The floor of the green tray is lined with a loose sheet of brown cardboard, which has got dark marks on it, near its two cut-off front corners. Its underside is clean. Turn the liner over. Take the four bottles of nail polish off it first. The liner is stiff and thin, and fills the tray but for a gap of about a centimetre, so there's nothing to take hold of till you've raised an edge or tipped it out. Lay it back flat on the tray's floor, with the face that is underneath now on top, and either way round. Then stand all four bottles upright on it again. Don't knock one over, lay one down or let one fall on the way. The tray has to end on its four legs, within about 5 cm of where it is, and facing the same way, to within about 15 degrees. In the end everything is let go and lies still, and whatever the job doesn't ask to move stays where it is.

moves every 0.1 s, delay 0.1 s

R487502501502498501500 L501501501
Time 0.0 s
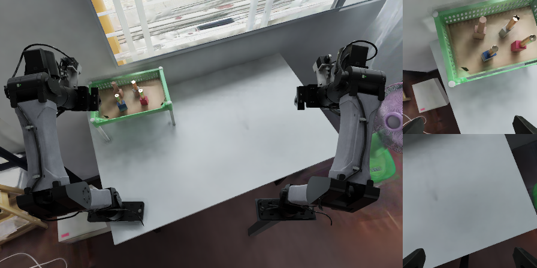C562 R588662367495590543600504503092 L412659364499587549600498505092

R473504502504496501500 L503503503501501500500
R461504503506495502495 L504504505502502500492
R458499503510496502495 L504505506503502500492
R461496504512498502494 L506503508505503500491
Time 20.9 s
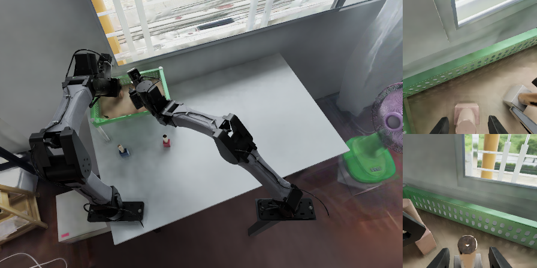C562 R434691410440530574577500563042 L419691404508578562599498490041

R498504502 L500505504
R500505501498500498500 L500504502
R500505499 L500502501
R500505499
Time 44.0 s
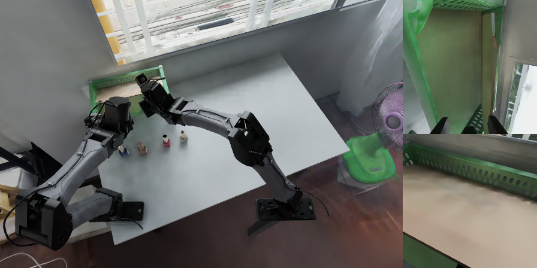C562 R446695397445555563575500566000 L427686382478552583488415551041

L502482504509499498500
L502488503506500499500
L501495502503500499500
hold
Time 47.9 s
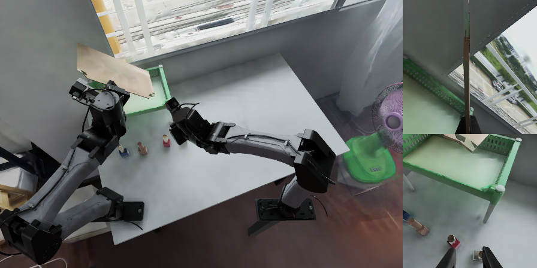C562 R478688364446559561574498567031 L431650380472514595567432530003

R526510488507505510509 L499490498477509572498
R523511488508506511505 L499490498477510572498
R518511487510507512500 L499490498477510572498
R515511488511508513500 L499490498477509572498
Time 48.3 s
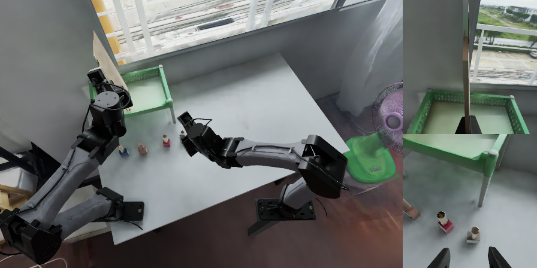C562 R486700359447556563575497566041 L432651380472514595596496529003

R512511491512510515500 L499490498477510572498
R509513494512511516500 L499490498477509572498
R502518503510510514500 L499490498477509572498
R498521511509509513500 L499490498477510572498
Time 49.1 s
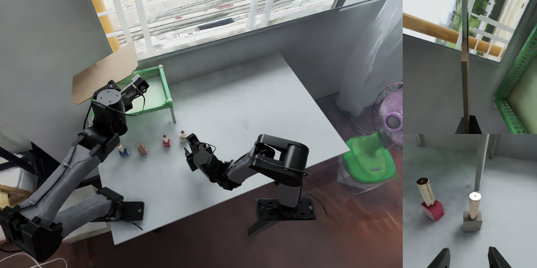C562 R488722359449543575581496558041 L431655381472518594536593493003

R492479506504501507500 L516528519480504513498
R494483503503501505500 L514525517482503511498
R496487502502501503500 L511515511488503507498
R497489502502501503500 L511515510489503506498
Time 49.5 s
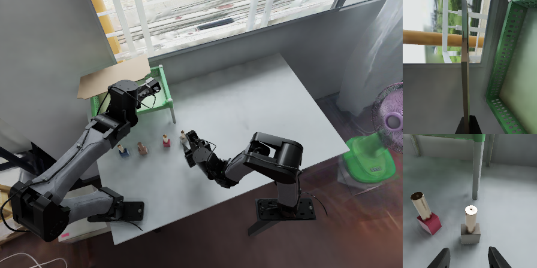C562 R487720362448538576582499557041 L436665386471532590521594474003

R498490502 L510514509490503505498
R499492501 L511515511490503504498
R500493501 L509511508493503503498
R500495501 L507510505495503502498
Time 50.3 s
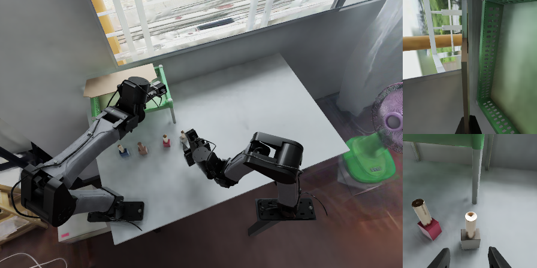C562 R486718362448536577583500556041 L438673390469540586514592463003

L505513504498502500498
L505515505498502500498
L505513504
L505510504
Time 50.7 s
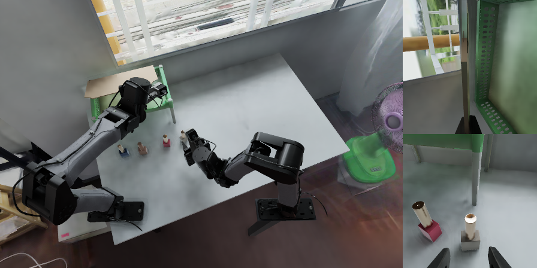C562 R486718362448536578583500556041 L438675390469541586514591461003

L505507503
L505506503
L504506503
L504507503
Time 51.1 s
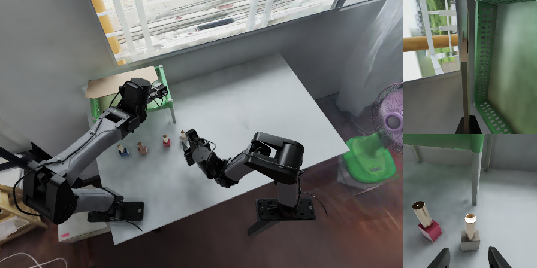C562 R486717362448536578583500556041 L438676390469541586514591461003

L504506502
L503504502
L502501501
hold
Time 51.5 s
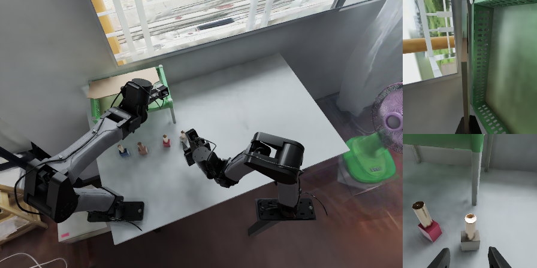C562 R486717362448536578583500556041 L439677391470542586513591460003

hold
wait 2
L502500501500501499498
L504500503
L504501503
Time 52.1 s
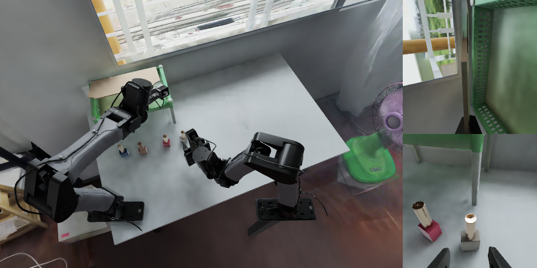C562 R486717362448536578583500556041 L439677391471542586513591460003

L503502502
L502505501
L501508501
L501515501
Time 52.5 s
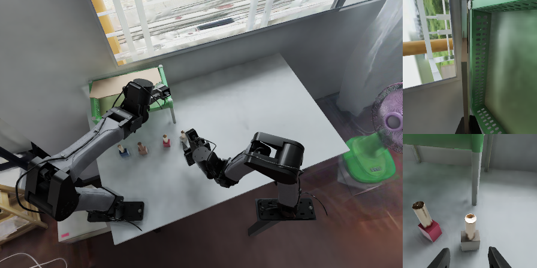C562 R486717362448536578583500556041 L440679391472542586513591460003

L502517503
L502520505
L502520506
L501520507503500498498
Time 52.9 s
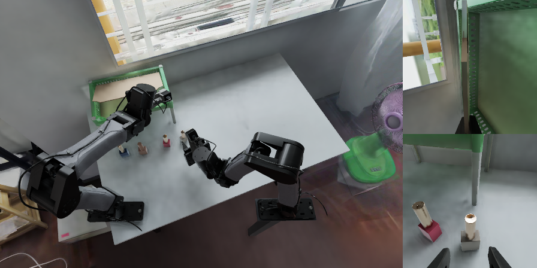C562 R486717362448536578583500556041 L441686392472543585512590458003

L501518508503500498498
L500513508503500498498
L499507507503499498498
L498505504500499498514
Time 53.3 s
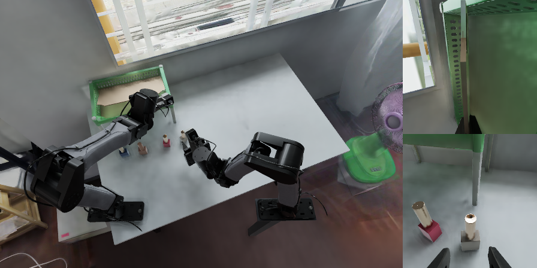C562 R486717362448536578583500556041 L442692393472543586513590459003

L498505502497500497513
L498509500492500496523
L498511498489499495513
L498512494487498495509
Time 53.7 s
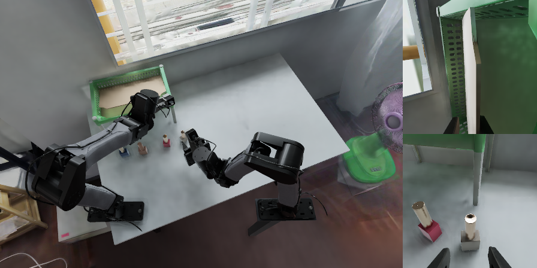C562 R486717362448536578583500556041 L443694393475545586513589457024

L499510490487497495500
L499507487487497495500
L499505485487497495500
L499500485488497496500
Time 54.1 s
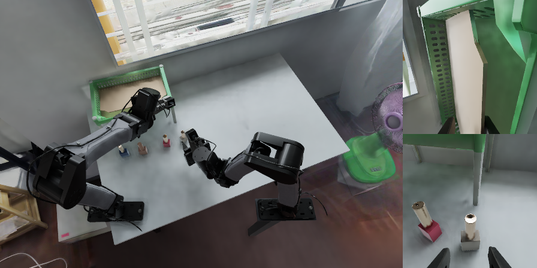C562 R486717362448536578583500556041 L443697391476555580516584448029

L499496484490497496500
L499486484493497497500
L500477483495498498500
L501471478498493492500
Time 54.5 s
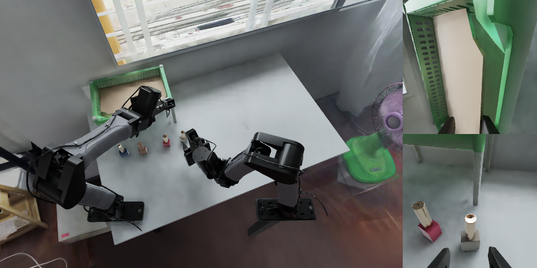C562 R486717362448536578583500556041 L444698387476562574518578440029

L500469473501488486500
L498472468502483481500
L496476466501480480500
L495479465501479479500
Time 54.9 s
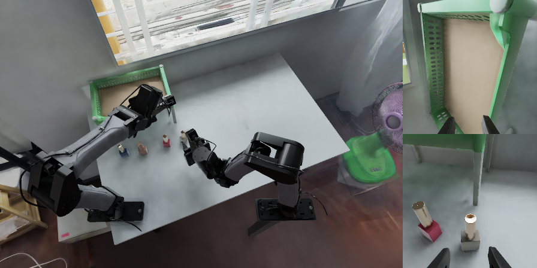C562 R486717362448536578583500556041 L447691382479564574532576443029

L494481465501478479500
L493485464501477478500
L493488465501477478500
L493494465501477478500
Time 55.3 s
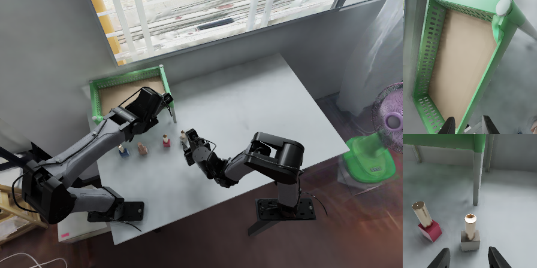C562 R486717362448536578583500556041 L449688373480569570559565452029

L493497465502477478500
L493502464501477478500
L492509463500477478500
L491514462499477479500
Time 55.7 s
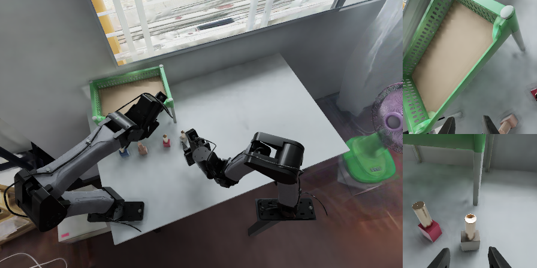C562 R486717362448536578583500556041 L450687367484570569577553465029

L491515462499477479500
L490516462499478479504
L487516463499477479504
L484519462499477479506
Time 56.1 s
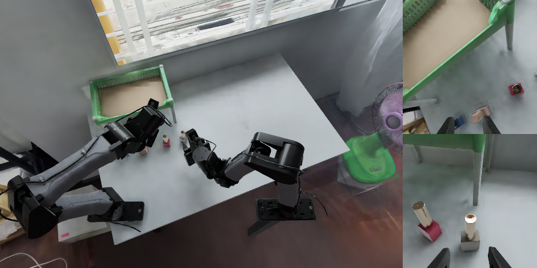C562 R486717362448536578583500556041 L451691358488573567592534480031

L482521461499477479500
L480527462499478480506
L478530464499478481505
L479533476498481485500
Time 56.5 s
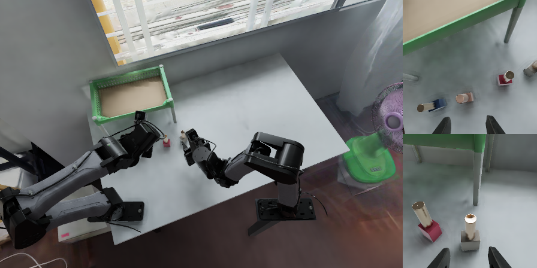C562 R486717362448536578583500556041 L449698349492575566599513497038

L482532487498485489500
L486527496499488492500
L491515500500491493500
L494508504502494495500
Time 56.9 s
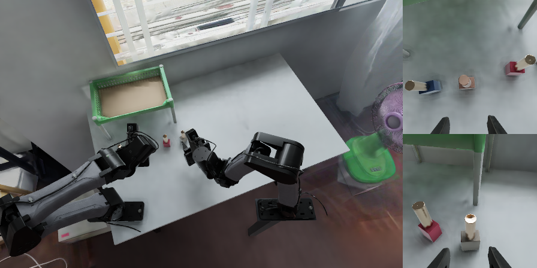C562 R486717362448536578583500556041 L445709345492578562600504508040

L495505507502496496500
L494508506501496498500
L493507505
L494507505
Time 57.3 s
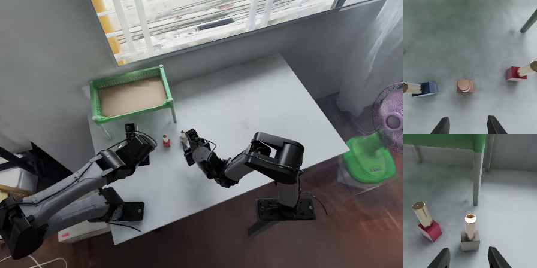C562 R486717362448536578583500556041 L445711347494577563599498512040

L494507504
L493509504
L494509503
L493506502
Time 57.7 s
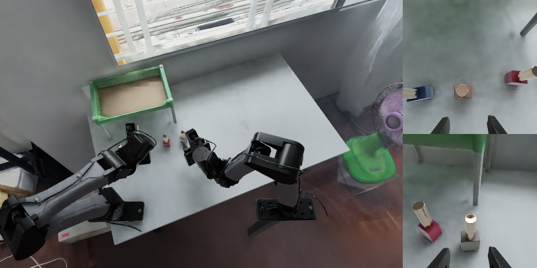C562 R486717362448536578583500556041 L445713349494577564599497512040

L494503500
L494502499
L493502498
L493503498
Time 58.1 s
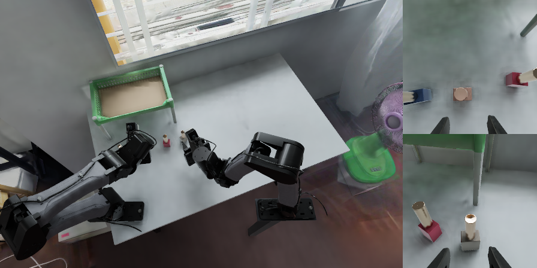C562 R486717362448536578583500556041 L445713350495576564599497512040

L492503497
L493503497
L495502497
L496502497
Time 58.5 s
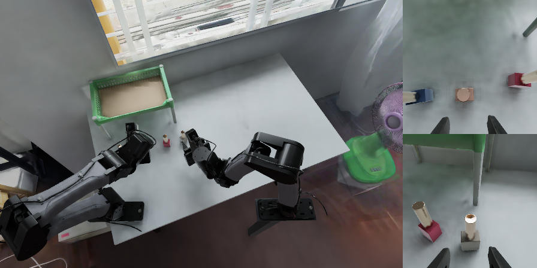C562 R486717362448536578583500556041 L445714350494576564599497513040

L496502497
L496502497
L497502498
L498501498
hold
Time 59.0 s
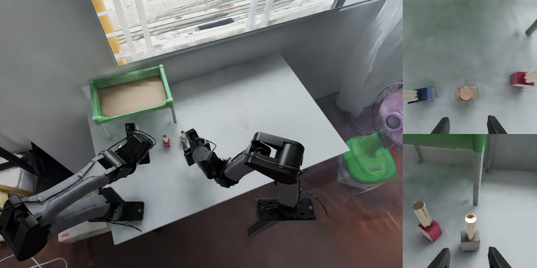C562 R486717362448536578583500556041 L444714349493577563599498513040

hold
hold
hold
hold
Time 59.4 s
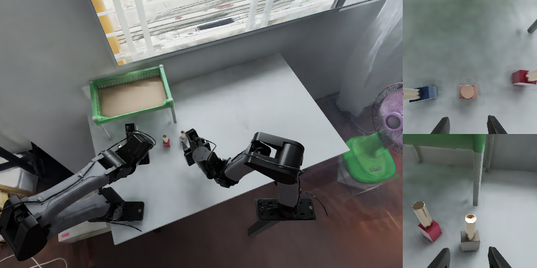C562 R486717362448536578583500556041 L443714349492578563599499513040

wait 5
R498511510499500498500 L494507508500498500500
R496523519499501496500 L489515515500497500500
R494527522499501495500 L489518517500497500500
R489524522499500496500 L499520518
R484513518500498499500 L510517520502505497500
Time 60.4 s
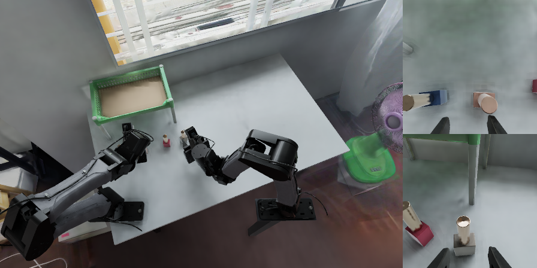C562 R486722367450538578584499554041 L438719351485579560598504519040

R481504515 L513512520503506495500
R483504512 L513507518505506494500
R488506508500498499500 L513501516506505494500
R491509506500498499500 L512500513505504494500
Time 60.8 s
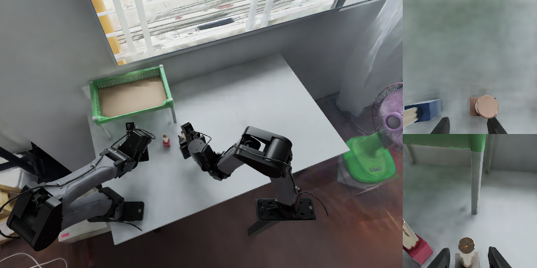C562 R481720371449535578584501555041 L439724355486579560598504517040

R495512505 L510499510504504495500
R496513505 L509500508503503495500
R496511504500499498492 L508500506503503496493
R496509504500499498492 L507500505502503496493
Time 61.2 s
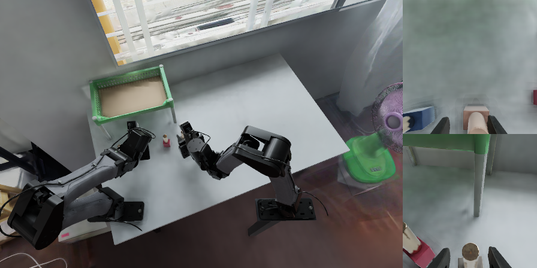C562 R480720371448535578583501556040 L440724356489578562599502515039

R496509504500499498488 L506501504502502496488
R496509504500499498492 L506500503502502496492
R497508503500499498470 L506500503502502497470
R499505501500500499474 L504499502501501498473
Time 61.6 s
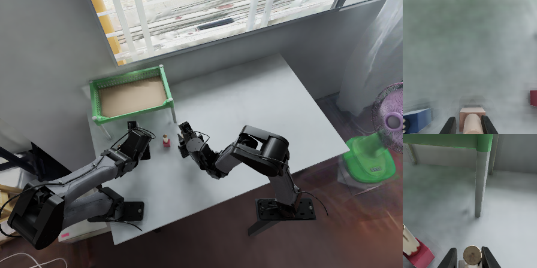C562 R480722372448535577583500556020 L441724357491577563599500514022

R499502500500500500487 L503499502501501499484
R500502500500500499487 L502499501501500499484
R500502500500500499487 L501499501501500500484
R501486500 L500483501
